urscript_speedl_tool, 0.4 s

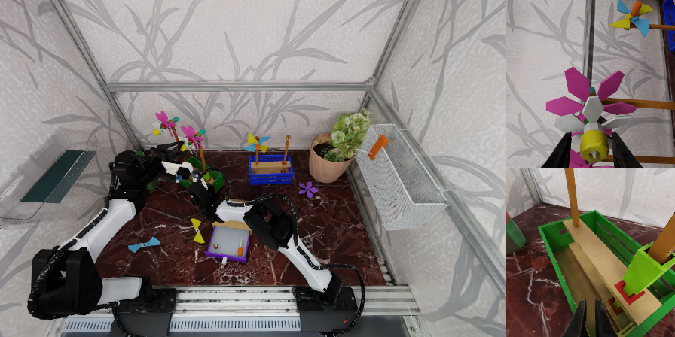R -239 787 562, -37 41 83, 91 1 41, 10. L -252 530 541, 60 -1 80, 5 100 -3, 36. Camera 878, 0 76 65, 100 0 0

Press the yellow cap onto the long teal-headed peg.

speedl(in_tool([0.071, 0.028, -0.081, -0.01, 0.03, -0.02]), a=5) # right
rq_move(230) # right
speedl(in_tool([0.009, 0.012, -0.087, -0.02, 0.00, -0.06]), a=5) # left
rq_move(152) # left
